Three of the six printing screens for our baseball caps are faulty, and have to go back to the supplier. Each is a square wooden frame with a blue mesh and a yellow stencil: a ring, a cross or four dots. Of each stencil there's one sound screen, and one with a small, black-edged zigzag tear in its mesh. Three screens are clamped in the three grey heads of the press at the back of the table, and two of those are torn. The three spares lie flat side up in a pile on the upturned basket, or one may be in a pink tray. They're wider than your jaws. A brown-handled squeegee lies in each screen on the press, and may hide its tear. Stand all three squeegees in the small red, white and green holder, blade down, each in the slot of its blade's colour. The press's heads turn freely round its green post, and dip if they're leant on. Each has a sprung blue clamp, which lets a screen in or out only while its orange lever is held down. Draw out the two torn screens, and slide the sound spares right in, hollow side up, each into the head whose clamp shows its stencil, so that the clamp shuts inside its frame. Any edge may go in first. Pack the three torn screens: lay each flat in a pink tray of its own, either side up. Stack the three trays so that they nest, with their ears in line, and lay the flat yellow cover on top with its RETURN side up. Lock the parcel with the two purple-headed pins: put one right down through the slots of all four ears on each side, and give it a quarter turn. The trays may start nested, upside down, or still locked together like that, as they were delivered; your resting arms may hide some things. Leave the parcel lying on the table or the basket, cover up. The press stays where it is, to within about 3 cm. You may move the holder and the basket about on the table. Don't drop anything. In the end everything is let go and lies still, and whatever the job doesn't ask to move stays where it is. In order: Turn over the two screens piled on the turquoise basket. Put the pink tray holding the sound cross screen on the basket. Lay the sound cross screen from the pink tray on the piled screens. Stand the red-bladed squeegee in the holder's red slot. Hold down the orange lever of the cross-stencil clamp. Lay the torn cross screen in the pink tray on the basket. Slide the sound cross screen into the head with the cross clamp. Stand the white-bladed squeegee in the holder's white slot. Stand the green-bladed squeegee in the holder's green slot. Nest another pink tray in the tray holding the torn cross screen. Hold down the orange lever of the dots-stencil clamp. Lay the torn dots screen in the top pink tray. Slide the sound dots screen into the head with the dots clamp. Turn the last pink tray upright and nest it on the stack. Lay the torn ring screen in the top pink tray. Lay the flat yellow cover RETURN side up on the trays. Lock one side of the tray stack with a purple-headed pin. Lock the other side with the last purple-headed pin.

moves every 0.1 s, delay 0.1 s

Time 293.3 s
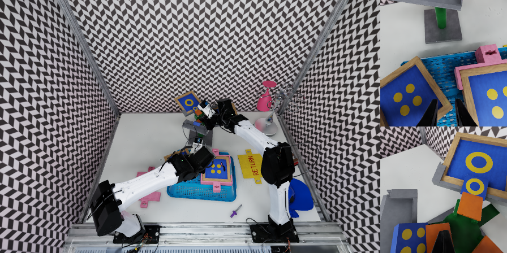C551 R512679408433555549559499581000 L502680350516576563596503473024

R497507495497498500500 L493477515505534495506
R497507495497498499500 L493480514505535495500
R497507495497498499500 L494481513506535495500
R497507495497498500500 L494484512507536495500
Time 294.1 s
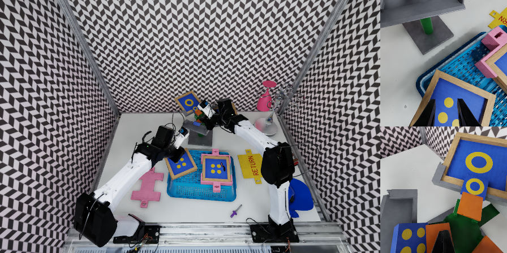C551 R512679408433555549559499581000 L486681361547576544570498428029

R497507495497498500500 L504492505507527495500
R497507495497498500500 L504487505507524495500
R497507495497498500500 L500487508507521495500
R497507495497498500500 L500487508507517496500
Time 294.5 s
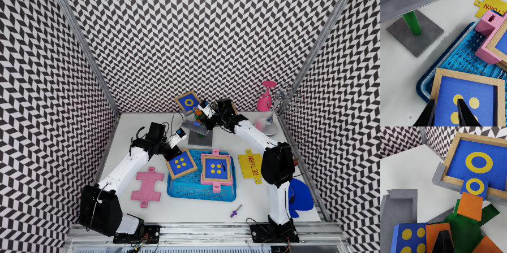C551 R512679408433555549559499581000 L484685363556576533554496416029

R497507495497498499500 L502488504507514496500
R497507495497498499500 L504487504507511496500
R498507495497498500500 L503487505506509496500
R497507495497498500500 L502489506506507496500
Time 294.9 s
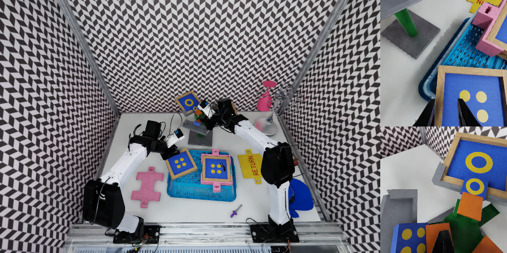C551 R512679408433555549559499581000 L482686364560575528546497411029

R497507495497498499500 L501490507505507496500
R497507495497498500500 L501489507505506496500
R497507495497498500500 L503488506505505496500
R497507495497498499500 L505485505505504496500
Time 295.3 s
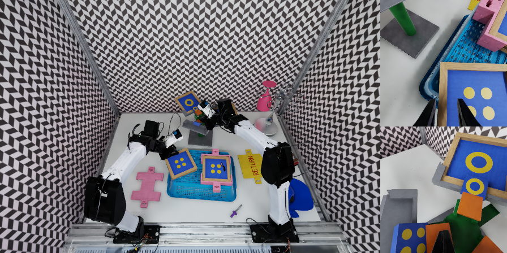C551 R512679408433555549559499581000 L481689364561575526543496410029

R497507495497498499500 L506483504506503496500
R497507495497498500500 L506483505505503496500
R497507495497498500500 L506483505505503497500
R497507495497498500500 L506483505505502497500
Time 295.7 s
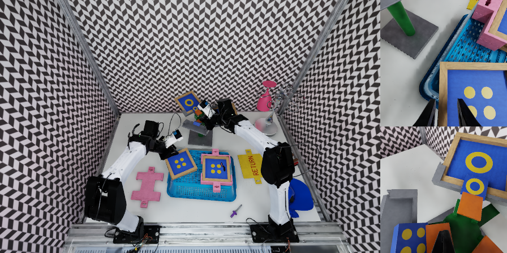C551 R512679408433555549559499581000 L481688365562574526542497409029

R497507495497498499500 L505485504505502497500
R497507495497498499500 L503490502503501498500
R497507495497498500500 L502493501502501498500
R497507495497498500500 L502493502
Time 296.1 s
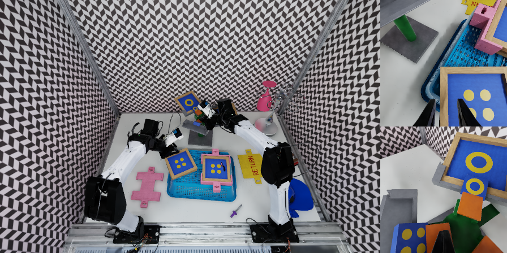C551 R512679408433555549559499581000 L482686365563573526541498409029

R497507495497498500500 L501495501
R497507495497498500500 L500497501
R497507495497498499500 L500498500
R497507495497498500500
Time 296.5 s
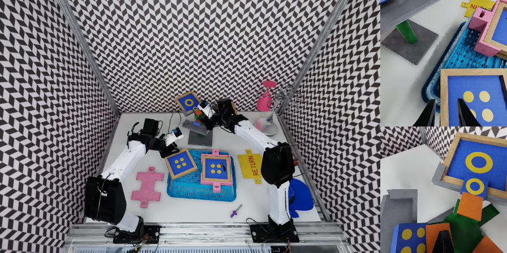C551 R512679408433555549559499581000 L482685366564572527540498408029

R497507495497498500500
R497507495497498500500
R497507495497498499500
R497507495497498499500
R497507495497498500500
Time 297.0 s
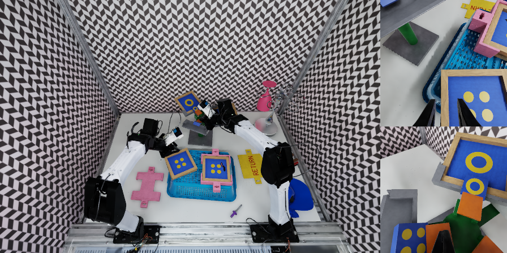C551 R512679408433555549559499581000 L482684366564571528540499408029

R497507495497498500500 L499508500
R497507495497498500500 L498513501
R497507495497498500500 L497519501
R497507495497498499500 L497523499
R497507495497498500500 L497522499
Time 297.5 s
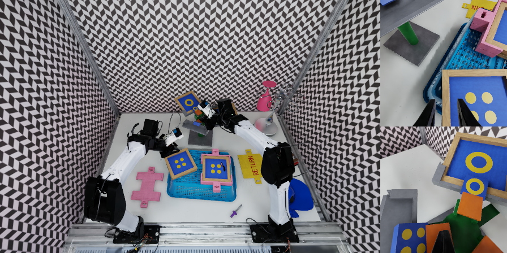C551 R512679408433555549559499581000 L482686366564571528540500409029

R497507495497498500500 L498521500
R497507495497498500500 L498519500
R497507495497498500500 L498520500
R497507495497498500500 L498520499
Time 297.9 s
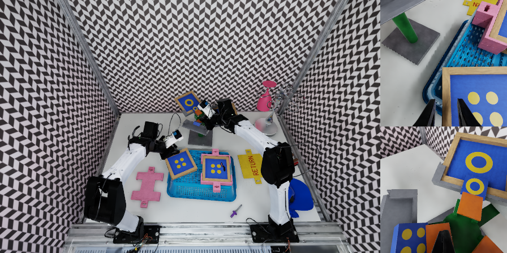C551 R512679408433555549559499581000 L482689366565571529540501409029

R497507495497498500500 L498520499
R497507495497498500500 L498520499
R497507495497498499500 L498520499
R497507495497498499500 L498519498497501501500
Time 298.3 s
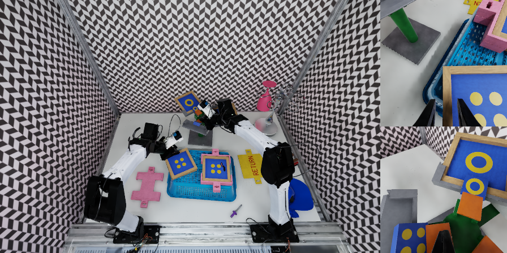C551 R512679408433555549559499581000 L482690367565570530540502409029

R497507495497498500500 L499518498496501501500
R498507495497498500500 L499516498496500501500
R497507495497498500500 L498516498496500501500
R497507495497498499500 L498515498496500501500
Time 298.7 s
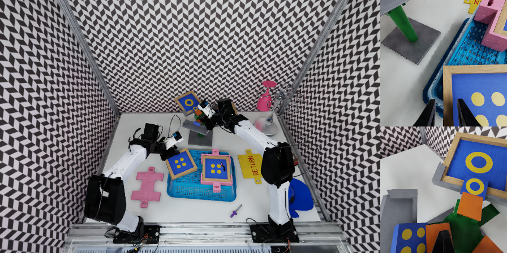C551 R512679408433555549559499581000 L482691367565570530540503408029

R497507495497498500500 L498516497496500501500
R497507495497498500500 L498514497496500501500
R497507495497498500500 L499508498
R497507495497498500500 L500502500
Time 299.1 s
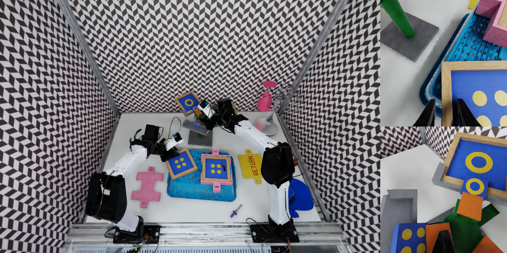C551 R512679408433555549559499581000 L482695366564572528540500408029

R497507495497498499500
R497507495497498500500
R497507495497498500500 L500500500500500500470
R497507495497498500500 L500500500500500500470
